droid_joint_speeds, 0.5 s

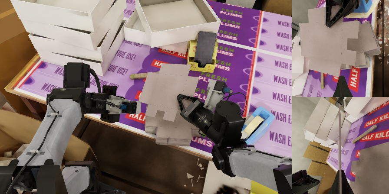R joints 34 88 30 48 -19 54, 319 52 172, 59 79 -17, 35 -44 -83, 1. L joints 21 56 36 -39 54 98, 247 181 169, 57 -64 -51, -77 -21 -60, 0. Camera -118 1 764, 55 21 -81, 35 -94 0

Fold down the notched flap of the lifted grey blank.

[0.00, -0.01, 0.00, -0.02, 0.00, 0.00, 1.00, -0.01, 0.01, 0.00, 0.00, 0.00, 0.02, 1.00]
